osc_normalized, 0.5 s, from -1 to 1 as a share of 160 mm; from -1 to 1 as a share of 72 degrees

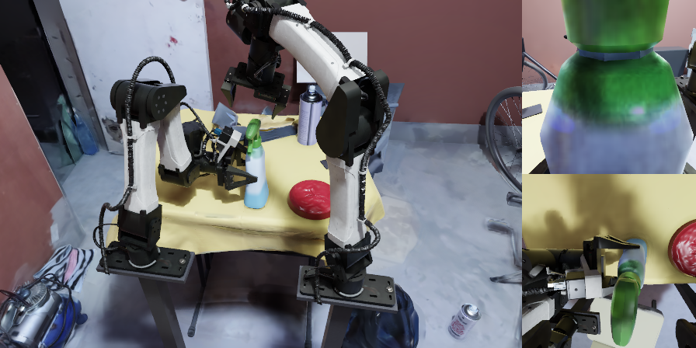R 246 15 283, 20 20 -96, -3 -98 -21, 94. L 244 11 104, -3 -100 -3, -100 4 -1, 70. Camera -476 -117 721, 75 12 -66, 16 -99 0

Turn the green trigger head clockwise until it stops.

[0.000, -0.005, -0.125, -0.043, 0.039, -0.016, 0.07, -0.002, 0.000, 0.000, 0.000, 0.000, 0.000, 0.37]
